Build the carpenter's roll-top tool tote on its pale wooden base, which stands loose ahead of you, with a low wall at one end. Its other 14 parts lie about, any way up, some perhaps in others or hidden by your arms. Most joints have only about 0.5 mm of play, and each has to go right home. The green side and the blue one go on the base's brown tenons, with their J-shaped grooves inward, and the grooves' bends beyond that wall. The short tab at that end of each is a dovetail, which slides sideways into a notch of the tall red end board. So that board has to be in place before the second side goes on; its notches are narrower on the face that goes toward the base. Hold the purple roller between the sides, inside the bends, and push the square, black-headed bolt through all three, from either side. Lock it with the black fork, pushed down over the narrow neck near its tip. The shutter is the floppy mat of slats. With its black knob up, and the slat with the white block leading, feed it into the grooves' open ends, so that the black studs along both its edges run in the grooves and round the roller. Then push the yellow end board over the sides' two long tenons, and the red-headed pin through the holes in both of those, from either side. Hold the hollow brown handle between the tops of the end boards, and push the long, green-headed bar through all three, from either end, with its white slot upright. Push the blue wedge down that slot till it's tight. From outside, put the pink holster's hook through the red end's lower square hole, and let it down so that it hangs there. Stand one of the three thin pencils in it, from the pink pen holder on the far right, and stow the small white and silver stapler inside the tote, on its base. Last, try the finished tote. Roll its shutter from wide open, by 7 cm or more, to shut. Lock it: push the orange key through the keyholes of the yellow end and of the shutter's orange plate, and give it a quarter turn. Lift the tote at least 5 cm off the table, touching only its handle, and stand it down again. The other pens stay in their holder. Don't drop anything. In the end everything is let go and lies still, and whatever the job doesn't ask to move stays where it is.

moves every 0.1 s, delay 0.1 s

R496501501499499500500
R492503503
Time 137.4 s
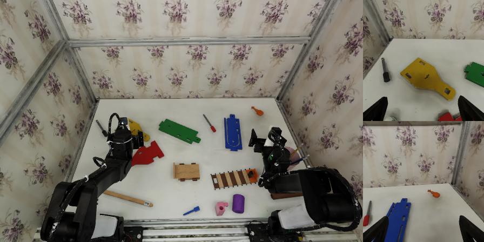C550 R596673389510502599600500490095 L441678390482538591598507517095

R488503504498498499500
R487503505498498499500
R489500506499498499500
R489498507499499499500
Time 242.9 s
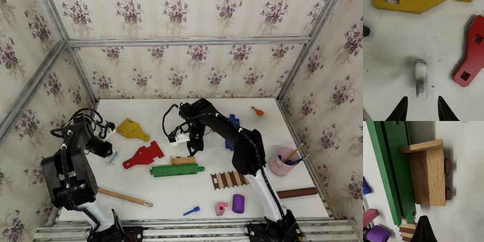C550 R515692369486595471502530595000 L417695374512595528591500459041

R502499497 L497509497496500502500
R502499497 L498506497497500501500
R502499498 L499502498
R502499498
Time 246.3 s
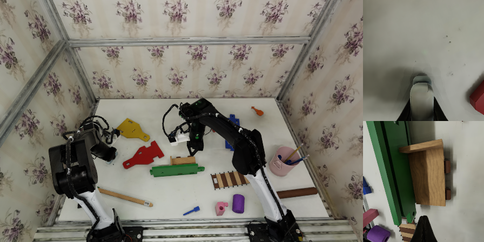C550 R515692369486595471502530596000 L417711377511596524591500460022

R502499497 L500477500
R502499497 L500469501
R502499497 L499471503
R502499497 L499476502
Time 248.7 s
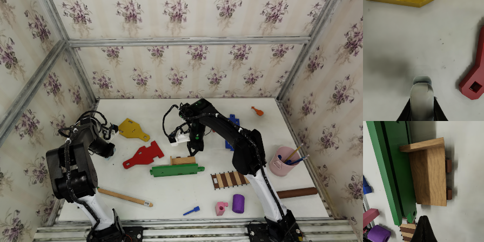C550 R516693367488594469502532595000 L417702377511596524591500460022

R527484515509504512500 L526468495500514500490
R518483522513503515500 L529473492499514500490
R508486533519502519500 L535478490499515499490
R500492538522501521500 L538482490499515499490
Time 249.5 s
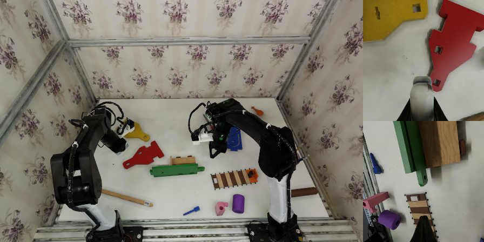C550 R537687364475592469511535593000 L436689376515597521578501438022

R502491542526502522500 L542487493500513499490
R498490543525501519500 L533489494501510499490
R499489544526501519500 L532489494501509499490
R500489543526501519500 L534490494501509499490
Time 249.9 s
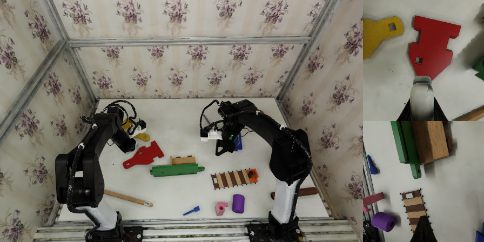C550 R543686367464590476513530594000 L447687374518597518569501428022

R506489541526503520500 L541491493500511499490
R502488542525502517500 L532492495500509499490
R504486543527502517500 L530493495500508499490
R505486543527501518500 L533495494500508499490
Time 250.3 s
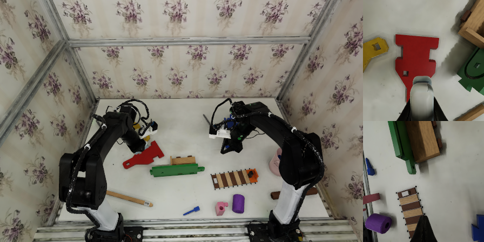C550 R548685368454587482516528595000 L458686373520597516560501420022

R511486541527502518500 L541496493499510499490
R508485542526502515500 L533498494499508499490
R509484542527501514500 L530500496499507499490
R511484541527501514500 L532505496498508500490
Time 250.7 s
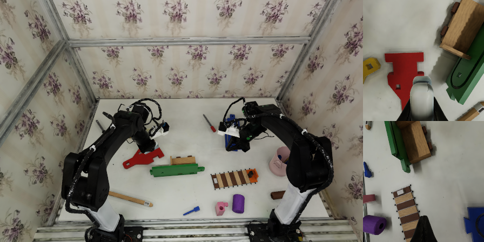C550 R554683371444583490519524595000 L470683372523596516551502414022

R516483540527502515500 L540506495497510500490
R513485538526501512500 L533506495498509500490
R511485538526500510500 L531507496498508500490
R510485536525499508500 L532508496498509501490
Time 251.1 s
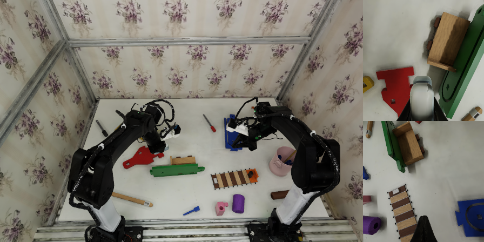C550 R560681373436577498522521595000 L481683370524596513541502409022

R513485536525499508500 L540509497498511501490
R511487534523499506500 L532509497498509501490
R506489532522499504500 L530513496498509501490
R500490529521498502500 L531514496499510500490
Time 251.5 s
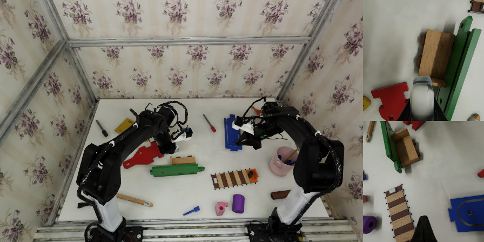C550 R564680375432573502523518596000 L493685369525596510530501405022

R498491528520498502500 L534516498499512500490
R498491528520498502500 L529514498499510500490
R498492528520498501500 L523515500500510500490
R499492528519499501500 L518516501500509499490
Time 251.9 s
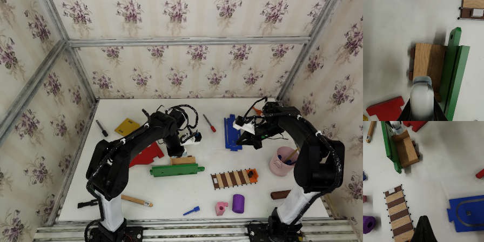C550 R564679376431572504522516596000 L502689367525597506521500402022

R500494526517499500500 L517517502501509499490
R500496523514500500500 L517518501500509499490
R500498520512500500500 L513514501500508499490
R501499517510500500500 L509513501500506499490
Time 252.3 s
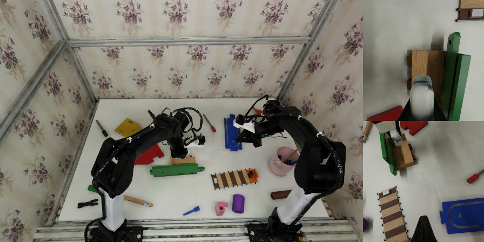C550 R564678379430571508521509597000 L505692367525597504515501401022

R501499514508500500500 L507512502500504498490
R501498510506500500500 L506513501500504498490
R500499507503500500500 L505516499499503499490
R500500503 L504520497498503499490
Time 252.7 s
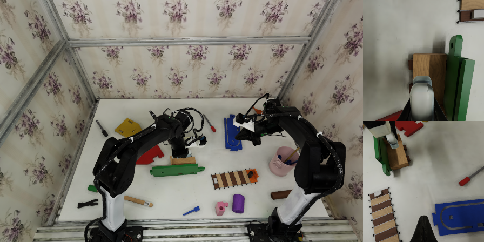C550 R564678382430570513520502598000 L506693369526596506513503401022

L503522496497503500490
L502519495497503500490
L503515495497503500490
L502513495497503500490
